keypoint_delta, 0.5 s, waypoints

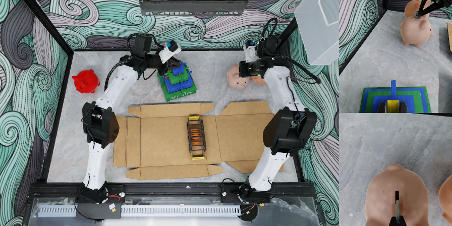R 343 764 502, -5 86 51, 100 0 10, 1. L 31 710 496, 84 47 27, 32 -2 -95, 12. Camera 893, 0 94 35, 100 0 0

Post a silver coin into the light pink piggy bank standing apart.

R500511503505501500496501499 L500500500496500512504499489
